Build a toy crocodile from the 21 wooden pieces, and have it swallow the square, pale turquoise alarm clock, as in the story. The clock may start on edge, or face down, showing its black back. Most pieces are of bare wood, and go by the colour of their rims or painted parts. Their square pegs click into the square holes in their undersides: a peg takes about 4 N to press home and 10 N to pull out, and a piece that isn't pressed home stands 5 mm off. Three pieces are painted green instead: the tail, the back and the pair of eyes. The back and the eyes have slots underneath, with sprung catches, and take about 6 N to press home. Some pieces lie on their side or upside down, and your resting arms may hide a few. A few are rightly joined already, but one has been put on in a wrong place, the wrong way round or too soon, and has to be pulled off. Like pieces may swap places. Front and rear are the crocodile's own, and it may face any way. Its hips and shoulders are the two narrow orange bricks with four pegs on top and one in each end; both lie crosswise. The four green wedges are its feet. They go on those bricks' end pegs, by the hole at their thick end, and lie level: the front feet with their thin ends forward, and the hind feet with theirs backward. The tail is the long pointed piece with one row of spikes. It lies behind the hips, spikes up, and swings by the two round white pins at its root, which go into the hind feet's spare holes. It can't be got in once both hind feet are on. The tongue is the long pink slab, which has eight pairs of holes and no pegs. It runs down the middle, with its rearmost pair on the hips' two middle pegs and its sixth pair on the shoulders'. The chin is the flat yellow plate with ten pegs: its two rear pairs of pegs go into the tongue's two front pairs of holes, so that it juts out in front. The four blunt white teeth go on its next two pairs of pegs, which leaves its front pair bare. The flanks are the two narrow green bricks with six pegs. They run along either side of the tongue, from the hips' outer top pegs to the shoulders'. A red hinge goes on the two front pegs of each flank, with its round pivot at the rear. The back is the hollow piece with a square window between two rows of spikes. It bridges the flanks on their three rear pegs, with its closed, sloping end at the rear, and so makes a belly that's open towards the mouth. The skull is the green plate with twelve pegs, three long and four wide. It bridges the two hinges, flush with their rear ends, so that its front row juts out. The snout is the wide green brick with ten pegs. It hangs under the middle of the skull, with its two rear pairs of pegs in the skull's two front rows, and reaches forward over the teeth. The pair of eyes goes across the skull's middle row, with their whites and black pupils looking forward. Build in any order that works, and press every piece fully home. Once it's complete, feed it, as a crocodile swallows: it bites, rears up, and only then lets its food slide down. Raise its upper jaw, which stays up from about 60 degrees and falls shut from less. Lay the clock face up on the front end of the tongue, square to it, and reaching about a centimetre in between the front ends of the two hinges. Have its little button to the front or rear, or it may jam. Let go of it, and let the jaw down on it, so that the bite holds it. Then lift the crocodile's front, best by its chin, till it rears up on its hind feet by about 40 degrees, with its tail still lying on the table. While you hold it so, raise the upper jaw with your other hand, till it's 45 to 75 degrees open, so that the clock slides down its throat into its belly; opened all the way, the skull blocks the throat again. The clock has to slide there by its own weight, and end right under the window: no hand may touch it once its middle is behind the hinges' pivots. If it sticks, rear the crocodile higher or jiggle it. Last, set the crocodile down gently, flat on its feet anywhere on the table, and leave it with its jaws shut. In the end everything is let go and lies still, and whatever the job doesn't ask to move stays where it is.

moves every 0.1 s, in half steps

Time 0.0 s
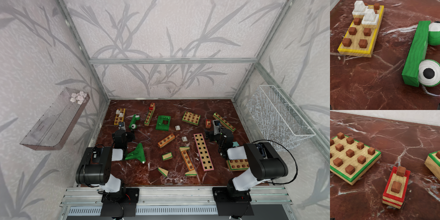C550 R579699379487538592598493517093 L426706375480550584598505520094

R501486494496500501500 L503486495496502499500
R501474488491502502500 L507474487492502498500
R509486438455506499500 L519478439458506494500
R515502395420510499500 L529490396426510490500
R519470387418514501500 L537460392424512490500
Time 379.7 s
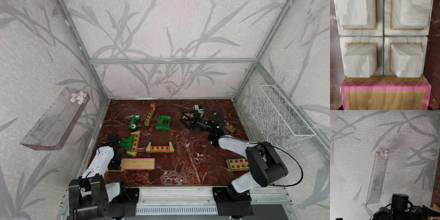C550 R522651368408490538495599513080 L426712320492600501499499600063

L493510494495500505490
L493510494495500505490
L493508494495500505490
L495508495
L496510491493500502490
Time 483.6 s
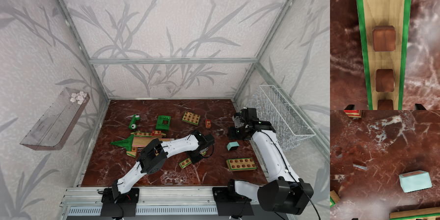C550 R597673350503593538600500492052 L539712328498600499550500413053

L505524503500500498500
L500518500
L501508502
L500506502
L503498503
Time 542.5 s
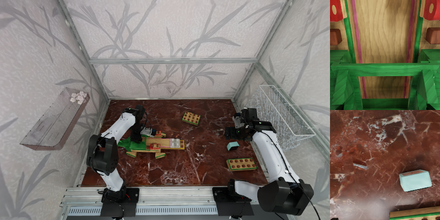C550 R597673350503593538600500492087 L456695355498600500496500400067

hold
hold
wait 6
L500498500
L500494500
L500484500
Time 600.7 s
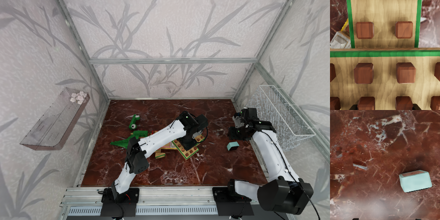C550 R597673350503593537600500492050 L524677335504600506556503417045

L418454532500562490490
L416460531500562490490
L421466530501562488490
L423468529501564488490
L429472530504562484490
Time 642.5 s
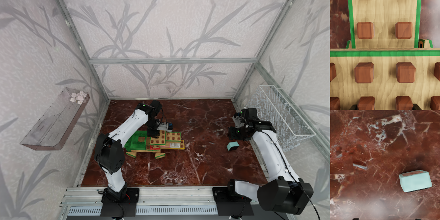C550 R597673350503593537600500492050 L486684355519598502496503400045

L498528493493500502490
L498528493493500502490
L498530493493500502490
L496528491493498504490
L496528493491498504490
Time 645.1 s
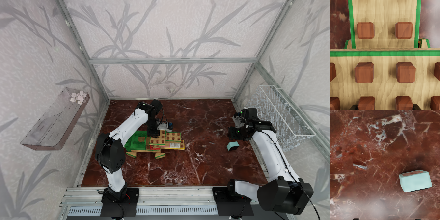C550 R597673350503593537600500492050 L486683355518598500496501400045

L499488498
L498484500
L498484500
L498484500
L498484500
L498484500
L498484500
L500484502
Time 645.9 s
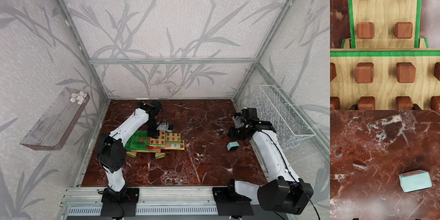C550 R597673350503593537600500492050 L485684354517598499496499400045

L501484502
L501488504
L500492502
L500496500
L500496500
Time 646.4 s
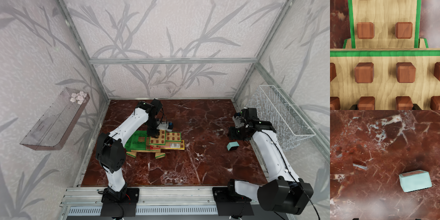C550 R597673350503593537600500492050 L485683355518598499496500400045

L500496500
L500496502
L500496500
L500496502
L500496500
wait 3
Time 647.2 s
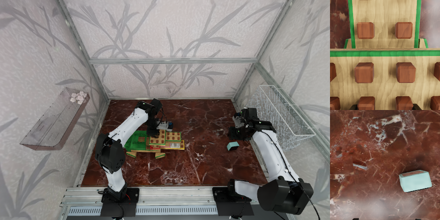C550 R597673350503593537600500492050 L485682355518598500496501400045

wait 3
L498504500
L498506500498500501490
L499508498
L499508498
L499508498
L499508498
L499508498
L499508498
L497508497
L497508497
L499508498
L500504498
hold
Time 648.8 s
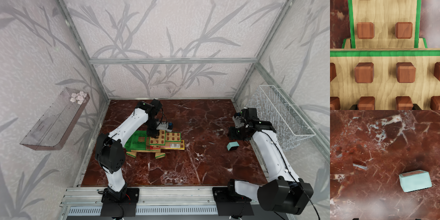C550 R597673350503593537600500492050 L485682354518598499496500400045

hold
L500506502
L501508504
L501514504
L501518504
L503524505
L502526507
L503528505
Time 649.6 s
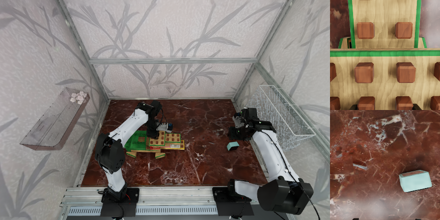C550 R597673350503593537600500492050 L485684354518598499496499400045

L503532505
L503532505
L502532507
L502534507
L502534507
L504534507
L502534507
L502534507
L502534507
L504534507
L504534507
L502534507
L502534507
L502534507
L502528507
L503524505
L501512504
L501500502
L500488500498500501490
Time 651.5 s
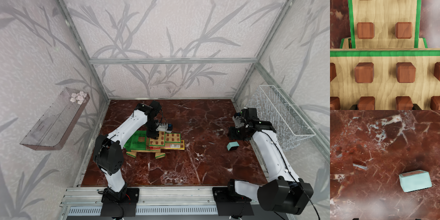C550 R597673350503593537600500492050 L485684353518598500496501400045

L500476500
L501474502502500499490
L503476505
L502486507
L504488507
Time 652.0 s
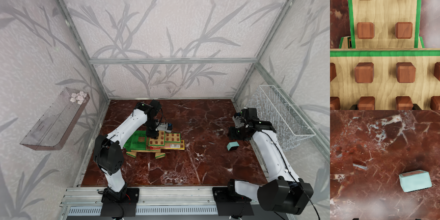C550 R597673350503593537600500492050 L484682353518598500496500400045

L505492512
L507496514502500500490
L506498516
L508502516
L505504514
L505502512
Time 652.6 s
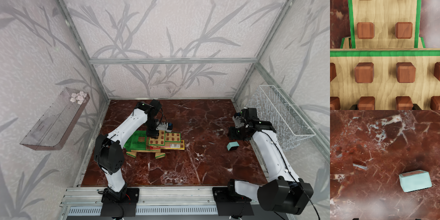C550 R597673350503593537600500492050 L485682353518598500496500400045

L503502511
L503500511
L503500511
L504500509
L502500507
L499498504
hold
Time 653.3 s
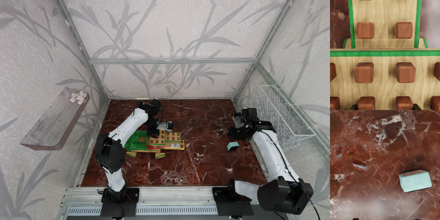C550 R597673350503593537600500492050 L485682354518598500496500400045

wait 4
L500504500
L502508500498500500490
L500512500
L500516498
L500518498
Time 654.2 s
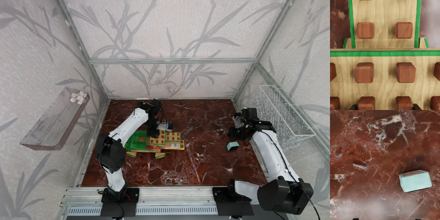C550 R597673350503593537600500492050 L485682355518598500496500400045

L500522498
L501528496
L501532496
L499530496
L499528498
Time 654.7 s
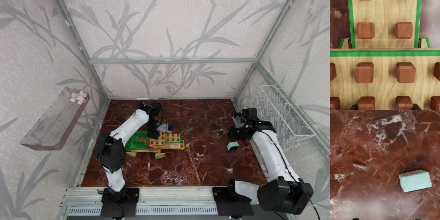C550 R597673350503593537600500492050 L485686354517598499496499400045

L499518498
L500512498
L499508498
L499508496
L499508496
L499508496
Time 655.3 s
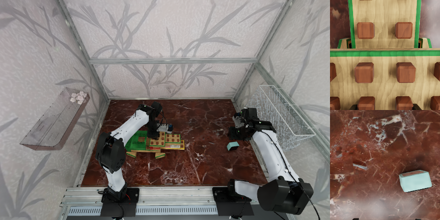C550 R597673350503593537600500492050 L485688354517599499496499400045

L499504498
hold
L500496498
L500496498
L499496498
L500496498
L500496498
L500494498
L500494498
L500496498
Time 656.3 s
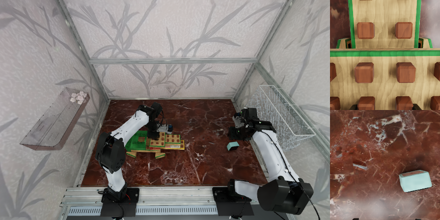C550 R597673350503593537600500492050 L485688354517598499496500400045

L500496498
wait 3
L500504498
L500506500
L500510498
L499510498
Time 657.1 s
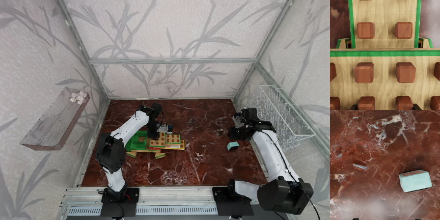C550 R597673350503593537600500492050 L485689354517598499496500400045

L499508498
L500504500
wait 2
L499506498496500501490
L497510495
L497512495495500503490
L497512495495500503490
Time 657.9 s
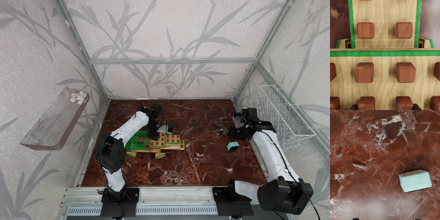C550 R597673350503593537600500492050 L485689354518598500496500400045

L498508500
L500506500498500501490
L501502502
L503500503500500500490
L503500503
L503500503
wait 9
L500504502
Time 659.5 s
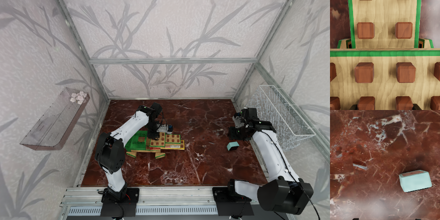C550 R597673350503593537600500492050 L485689354518598500496500400045

L500504502
L491530494492500506490
L483556484485500511490
L473578469477500519490
L460594453469500525490
L446616435459500535490
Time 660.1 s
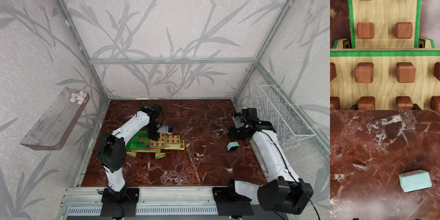C550 R597673350503593537600500492050 L485691354517599498497498400045

L431638419448500543490
L433632422450500544490
L434622424453502542490
L434620422453502542490
L434620422453500540490
L455584448469500527490
L476550472482500514490
L490516489495500505490
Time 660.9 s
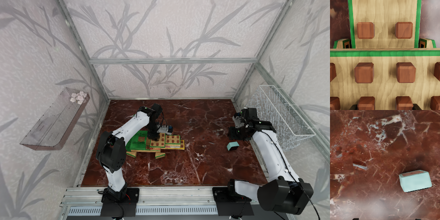C550 R597673350503593537600500492050 L485692355517598498496499400045

L502492500503500497490
L502492500
L502494500
L502494499
L500494498
L500494498
L500496498
L500496498
L500496498
L500496498
L500496498
L500496498
L500496498
L500496498
L500500500500500500514
L501504502500500500506
L500492502500500500505
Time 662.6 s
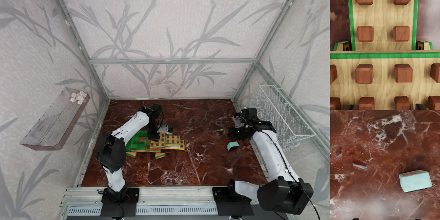C550 R597673350503593537600500492050 L486690354520598498496499400052

L493484504
L478466507496490507500
L462448505490480508500
L435444521485452503516
L415450535482428498516
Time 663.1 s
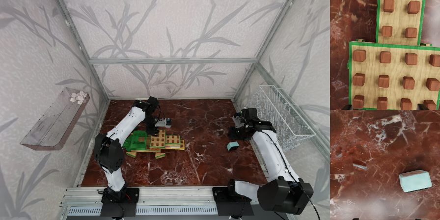C550 R597673350503593537600500492050 L483679359525597502509500400061

L399470554481410493517
L391484566482402489508
L391498574485400486505
L390506580486400482500
L392518587490404481500
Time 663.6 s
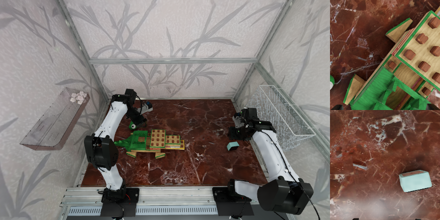C550 R597673350503593537600500492050 L463673370532594512559490420074

L393524600496406481500
L398556605500414482500
L404588608500422482500
L410632591496432485500
L418660577493440486500
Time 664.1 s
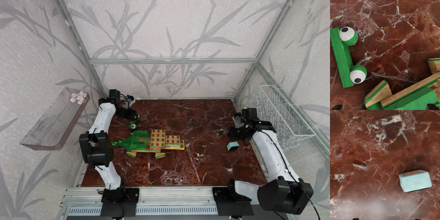C550 R597673350503593537600500492050 L443680386534588532590478463074

L434660552490454491500
L448648537489464495500
L468614521487480501500
L481594504485490503500
L486570499486494505500
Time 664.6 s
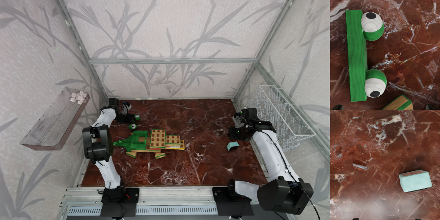C550 R597673350503593537600500492050 L438698390534588533593471479074

L487560495488494505500
L487554495488494505500
L485554494488494505500
L487552495488496505500
L485552494488496507500
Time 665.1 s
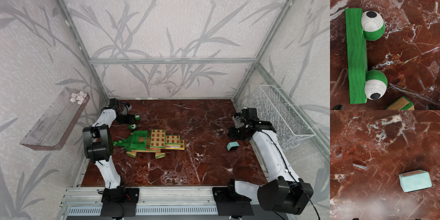C550 R597673350503593537600500492050 L438700390535588532593471479074

L485546494488496507500
L487532495492496506500
L488514497497496505500
L492504500
L495498503
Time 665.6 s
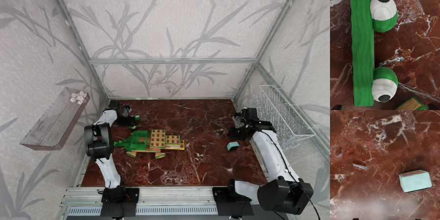C550 R597673350503593537600500492050 L436705389532590529595472483074

hold
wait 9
L502504511504500501500
L502512519506500501500
L503530521506500501500
L505546520
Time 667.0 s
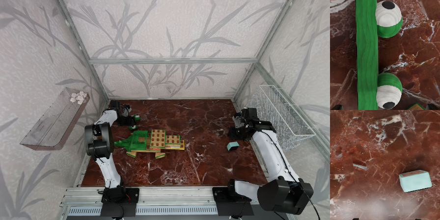C550 R597673350503593537600500492050 L436706390531590530595473483074

L508552510
L510554500
L512548495496502501500
L514540493
L512528493
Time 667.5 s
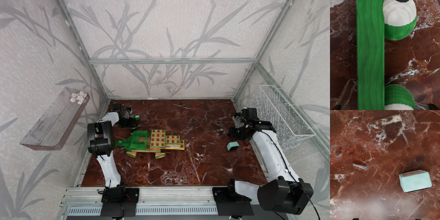C550 R597673350503593537600500492050 L436714392531590530595473483074

L510520492
L508516494
L506514493
L508516492
L506516491
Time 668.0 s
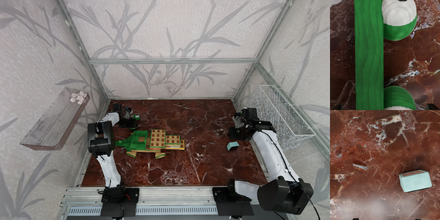C550 R597673350503593537600500492050 L436715392531590531595473483074

L506514491
L503510495
L500504498
L500502500
hold
